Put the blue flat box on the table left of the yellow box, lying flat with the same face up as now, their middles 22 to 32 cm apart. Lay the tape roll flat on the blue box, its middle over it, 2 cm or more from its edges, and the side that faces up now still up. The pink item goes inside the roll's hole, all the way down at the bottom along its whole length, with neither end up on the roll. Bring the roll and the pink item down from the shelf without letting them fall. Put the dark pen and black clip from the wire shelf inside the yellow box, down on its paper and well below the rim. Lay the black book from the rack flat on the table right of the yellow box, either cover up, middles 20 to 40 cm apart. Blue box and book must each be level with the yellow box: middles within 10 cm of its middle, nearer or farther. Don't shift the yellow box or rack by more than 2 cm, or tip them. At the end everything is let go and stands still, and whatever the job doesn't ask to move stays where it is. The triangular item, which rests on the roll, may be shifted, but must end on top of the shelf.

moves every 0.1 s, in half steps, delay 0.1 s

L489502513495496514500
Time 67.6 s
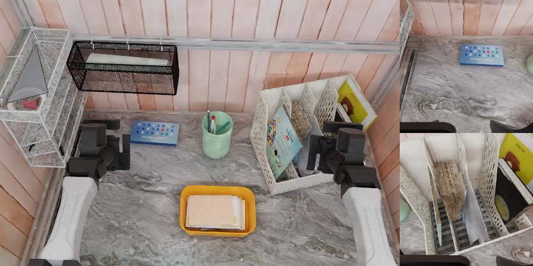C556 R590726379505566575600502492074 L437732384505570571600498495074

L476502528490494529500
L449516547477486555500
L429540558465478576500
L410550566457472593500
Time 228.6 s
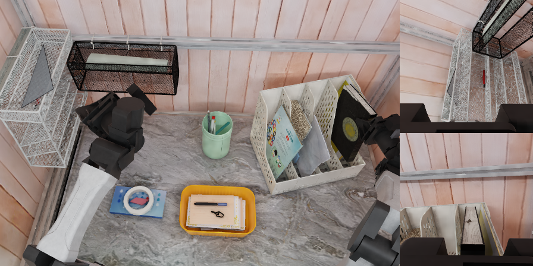C556 R624720413476505597597509524021 L424678386440519578536593506029

R489418487518498493490
R489418487517498491490
R489422487516498493490
R489434489514498493490
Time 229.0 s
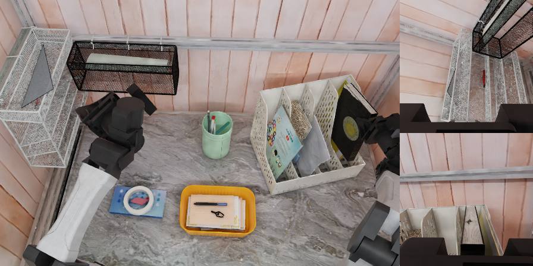C556 R623713412476501597597505524021 L424678386440519578536593506029

R494460492508498498490
R496492498
R500514502
R502520502
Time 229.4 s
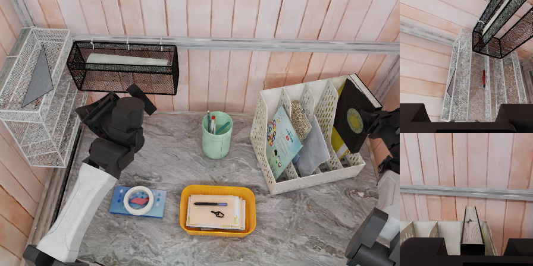C556 R622707411475497597597502525021 L424678386440519578536593506029

R504520504
R504520504
R504518504
R504518502
R504518502
R502518502
R502516502
R502514502
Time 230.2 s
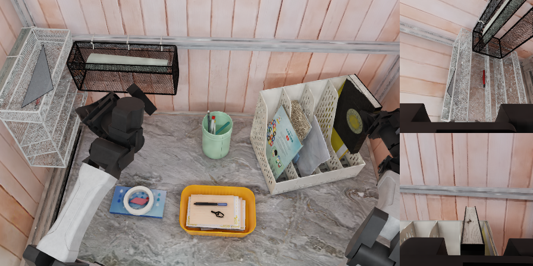C556 R622708412475498597597503525021 L424678386440519578536593506029

R502512500
R502508500
R500506500
R500506500
R500506500
R503518488496500502490
R505532478492500504490
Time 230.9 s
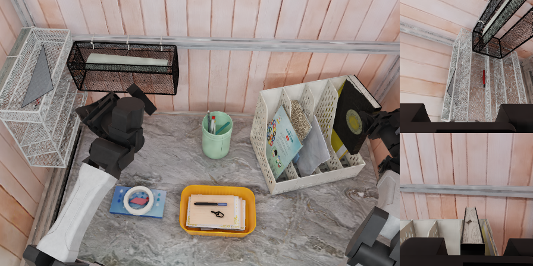C556 R623710412475498597597504525021 L424678386440519578536593506029

R510518461494500504490
R511492451498500504490
R510462441
R506440434508498496490
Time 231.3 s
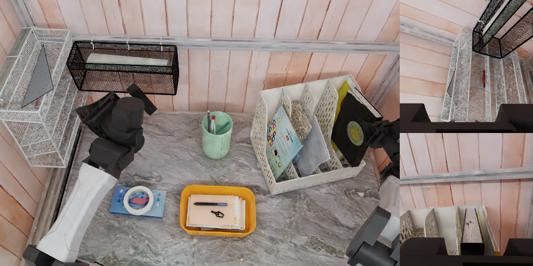C556 R627717406477504597597511522021 L424678386440519578536593506029

R502430430510496493490
R500432430510496493490
R495446422504498500490
R491460416498500506490
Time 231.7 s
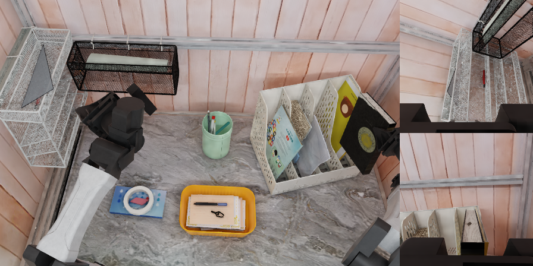C556 R631710394480503598597511520021 L424678386440519578536593506029

R476472397493502516490
R463476386487504525490
R451484377484506529490
R447486377482506529490
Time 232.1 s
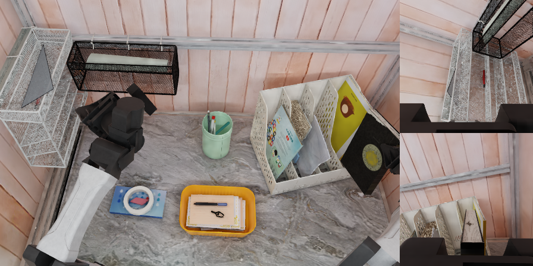C556 R628711375486513598595531509021 L424678386440519578536593506029

R443510391476512532490
R442532405472514532490
R432558428468514534490
R426576442464516538490
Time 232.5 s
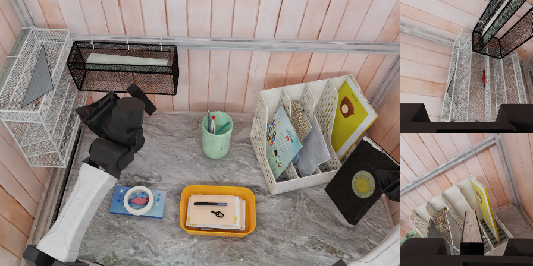C556 R619716360490527596586551494021 L424678386440519578536593506029

R433588456465520546490
R442594465467524554490
R449596479474528566490
R449598485478532575490
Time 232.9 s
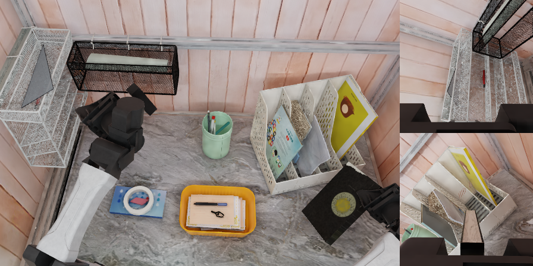C556 R610732352493543590569567472021 L424678386440519578536593506029

R449598489481532581490
R445594491481534585490
R445594493483532587490
R445594493483530587490
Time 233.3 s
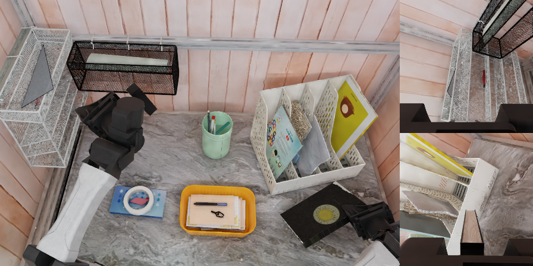C556 R604751350493551586535582454021 L424678386440519578536593506029

R452586495486524573490
R458578497490518559490
R466558498496510540490
R470544500500504530490
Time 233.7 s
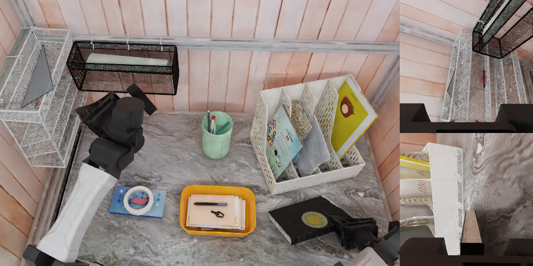C556 R601765350490553584509585448021 L424678386440519578536593506029

R480520501501500520490
R488504503503500512490
R488504499499500512490
R486504499499500512490
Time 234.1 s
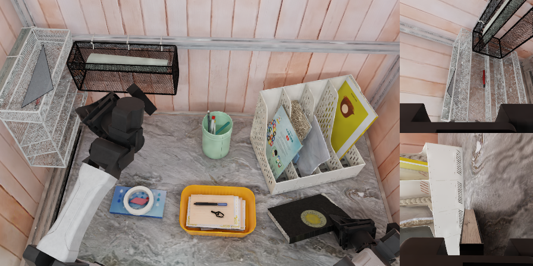C556 R601766351490550586509586451021 L424678386440519578536593506029

R486502499499500514490
R484502499499500514490
R484502499499500514490
R484502499499500514490
R486504499499500512490
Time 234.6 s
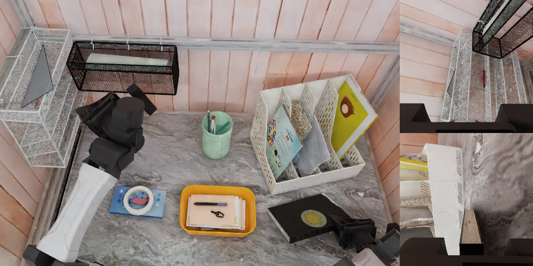C556 R601766351490550586507586450021 L424678386440519578536593506029

R486504497499498510490
R486504497498498508490
R488504497500498506490
R490504497
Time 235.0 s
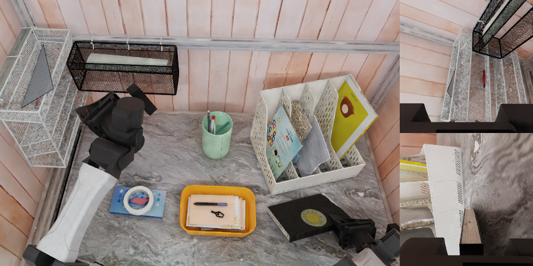C556 R601766351489550586505587450021 L424678386440519578536593506029

R492504496
R496502498
hold
hold
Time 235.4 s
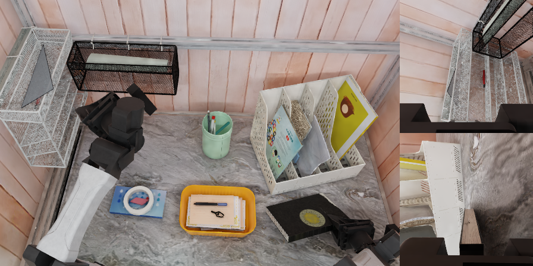C556 R600766351487549586504587451021 L424678386440519578536593506029

hold
R500504500498500500540
R500504500498500500540
R500504500500500496540
R510498503503498490527
R514500501503498488507
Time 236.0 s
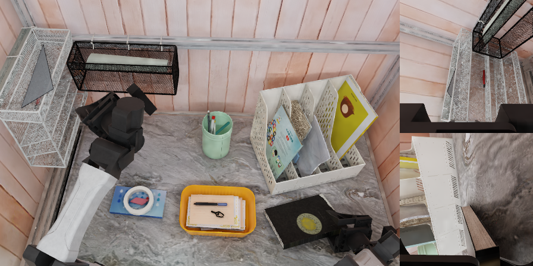C556 R598767350485551585500586449070 L424678386440519578536593506029

R516504497505498490500
R516512493507500488500
R515518489507498488500
R515516479505498488500
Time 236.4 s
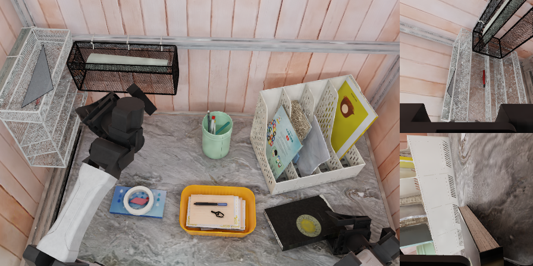C556 R598770349484550585499586449074 L424678386440519578536593506029

R518510473505498488500
R532494466509498479500
R544482461510496473500
R548466465512494465500
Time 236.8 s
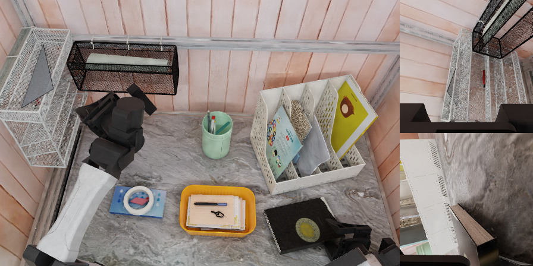C556 R597772342483551584490584447074 L424678386440519578536593506029

R556452471515490455500
R551428481515488453500
R545410489513488451500
R539398508510480435500
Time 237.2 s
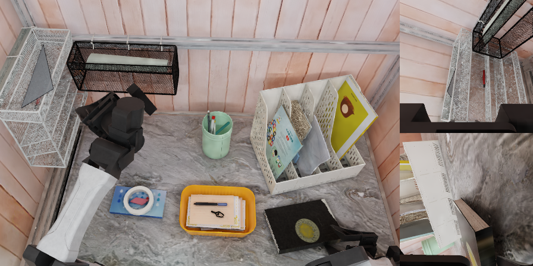C556 R598764337482549585494586449074 L424678386440519578536593506029

R533396518508472425500
R524398527505464416500
R520402529503462412500
R519434523500472430500
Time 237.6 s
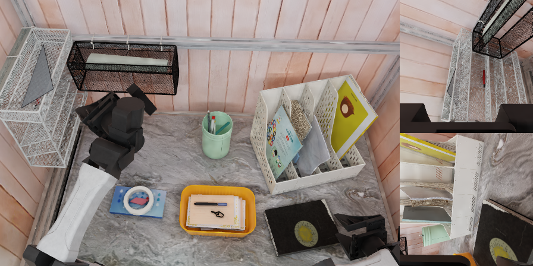C556 R599747341483548586531585458074 L424678386440519578536593506029

R519464513497482448500
R522490505494492466500
R526494500494498472500
R530490500496500474500
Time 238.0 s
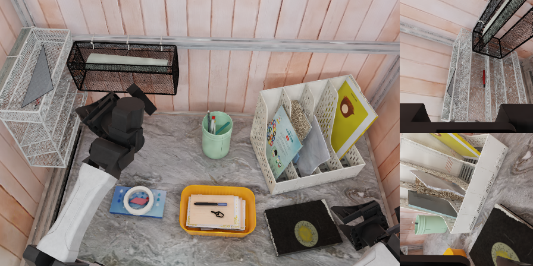C556 R597744343481551584544581461074 L424678386440519578536593506029

R528490500498500474500
R528488502498500474500
R528488502501500476500
R522490501501500480500
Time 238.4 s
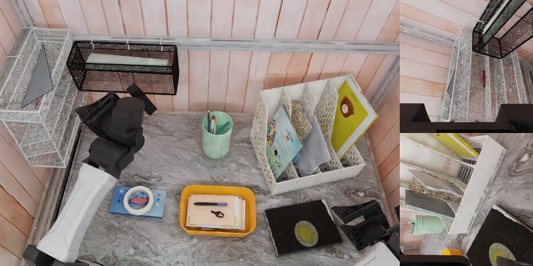C556 R599743343483553583548578460074 L424678386440519578536593506029

R516496499501500486500
R510498499500500492500
R506496500
R504496502
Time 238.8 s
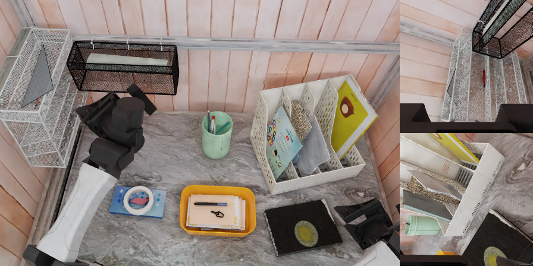C556 R601743343486554583553575460074 L424678386440519578536593506029

hold
hold
hold
hold
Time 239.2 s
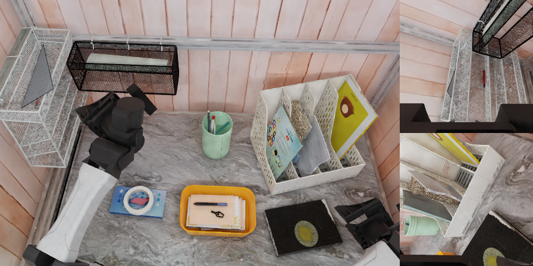C556 R601743343486554583554575460074 L424678386440519578536593506029

hold
hold
hold
hold
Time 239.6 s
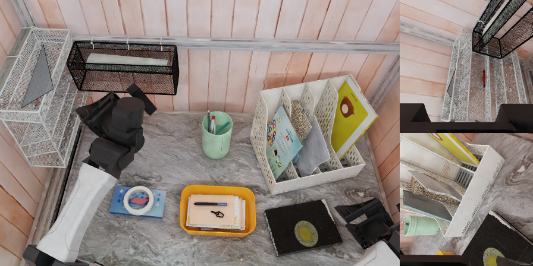C556 R601743343486554583554575460074 L424678386440519578536593506029

hold
hold
hold
hold
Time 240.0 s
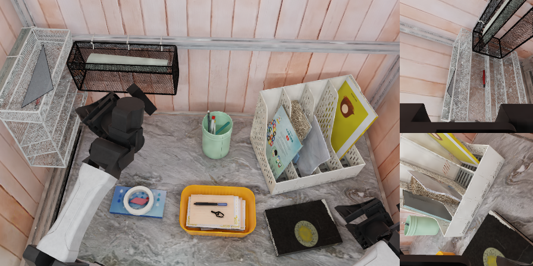C556 R601743343486554583553575460074 L424678386440519578536593506029

done
